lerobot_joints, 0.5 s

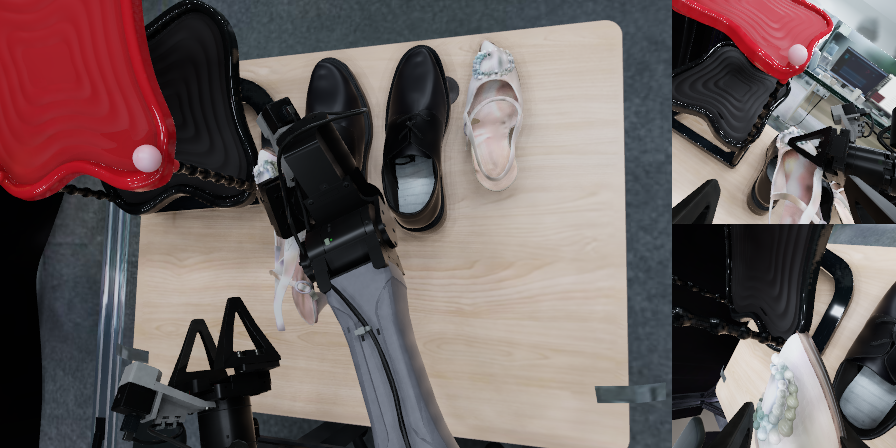R joints 25 109 93 -33 -37 15, 410 120 208, 23 77 -60, 49 -62 -61, 48. L joints -43 33 36 -19 -58 -45, 247 152 297, 95 28 -15, 31 -81 50, 92. Camera 300 -199 867, 9 34 -94, 3 -94 -34
{"right_j1.pos": 24.7, "right_j2.pos": 108.8, "right_j3.pos": 93.3, "right_j4.pos": -32.7, "right_j5.pos": -36.5, "right_j6.pos": 14.6, "right_grip.pos": 52, "left_j1.pos": -43.0, "left_j2.pos": 33.3, "left_j3.pos": 36.0, "left_j4.pos": -18.9, "left_j5.pos": -57.8, "left_j6.pos": -44.7, "left_grip.pos": 100}

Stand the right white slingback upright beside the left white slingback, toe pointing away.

{"right_j1.pos": 22.3, "right_j2.pos": 114.2, "right_j3.pos": 103.5, "right_j4.pos": -32.5, "right_j5.pos": -35.1, "right_j6.pos": 21.2, "right_grip.pos": 4, "left_j1.pos": -57.1, "left_j2.pos": 40.7, "left_j3.pos": 30.6, "left_j4.pos": -8.8, "left_j5.pos": -69.4, "left_j6.pos": -62.1, "left_grip.pos": 100}
